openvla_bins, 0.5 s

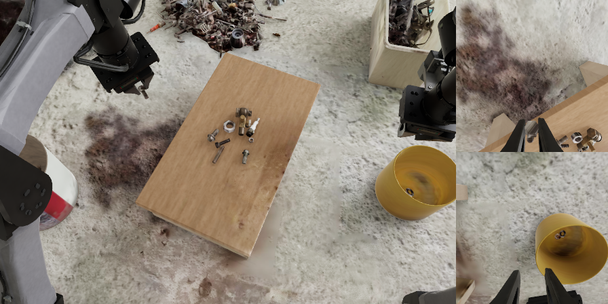R 326 -35 616, 1 35 94, 97 23 -9, 28. L -167 -125 655, 7 31 95, 81 -57 12, 15. Camera 723, -1 -46 -89

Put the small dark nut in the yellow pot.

82 113 133 131 117 112 58 70 136 122 131 121 132 28
